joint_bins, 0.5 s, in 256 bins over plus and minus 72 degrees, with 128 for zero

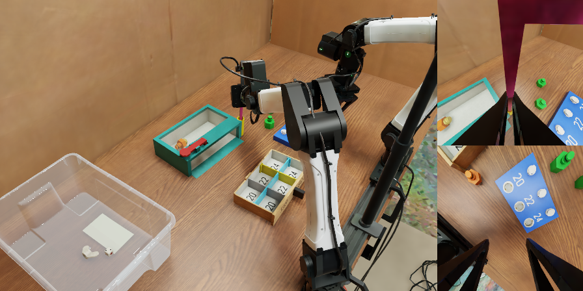R joints -12 78 59 -69 -5 -69, 223 -282 138, 4 8 -100, 84 -55 -1, 59. L joints -38 119 85 7 4 3, 467 -127 173, 66 -60 -46, -68 -74 -1, 8. Camera -44 666 779, 46 -60 -66, -79 -61 0

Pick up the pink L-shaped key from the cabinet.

128 128 128 128 128 128 166 133 120 125 100 129 126 0
